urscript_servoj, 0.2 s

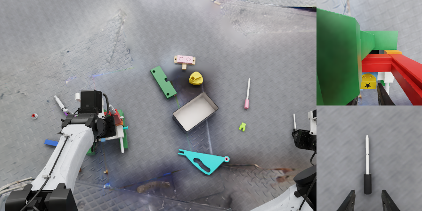R joints -76 145 100 -26 -22 -46, 194 -659 32, 44 -20 -88, -43 -90 -2, 42. L joints -15 117 79 -39 -1 -7, 412 62 121, 22 -3 -98, -13 -99 0, 30. Camera 165 -64 875, 34 -10 -93, -29 -96 0
servoj([-1.3201, 2.5285, 1.7370, -0.4469, -0.3867, -0.8055]) # right
rq_move(143) # right
servoj([-0.2598, 2.0471, 1.3762, -0.6753, -0.0201, -0.1218]) # left
rq_move(173) # left

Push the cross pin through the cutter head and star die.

servoj([-1.3059, 2.5544, 1.7664, -0.4295, -0.3824, -0.7997]) # right
rq_move(146) # right
servoj([-0.2645, 2.0410, 1.3730, -0.6705, -0.0272, -0.1268]) # left
rq_move(174) # left
